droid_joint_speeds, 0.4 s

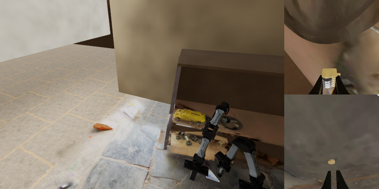R joints 53 125 36 3 14 -108, 186 -43 37, 24 -9 -97, 34 94 0, 11. L joints -17 102 114 -71 -15 88, 415 136 471, 56 10 -82, -82 22 -53, 21. Camera -866 368 1417, 78 35 -53, 41 -91 0

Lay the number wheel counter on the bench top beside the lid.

[0.00, 0.01, 0.00, 0.00, 0.00, 0.00, 0.89, 0.00, 0.00, 0.00, 0.00, 0.00, 0.00, 1.00]
